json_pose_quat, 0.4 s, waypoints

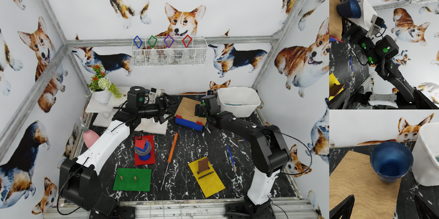R 502 -179 144, 81 -8 -59, -11 -99 -1, 89. L 348 17 331, 28 -93 -24, -4 -27 96, 89. Camera -129 67 884, 65 -1 -76, -3 -100 -1
{"right": {"position": [0.502, -0.179, 0.144], "rotation": [0.021, 0.889, -0.051, 0.454], "gripper": 0.089}, "left": {"position": [0.348, 0.017, 0.331], "rotation": [0.602, 0.786, 0.070, 0.125], "gripper": 0.089}}

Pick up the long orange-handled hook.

{"right": {"position": [0.438, -0.144, 0.142], "rotation": [0.030, 0.910, -0.081, 0.405], "gripper": 0.074}, "left": {"position": [0.350, 0.021, 0.333], "rotation": [0.599, 0.796, 0.074, 0.039], "gripper": 0.090}}
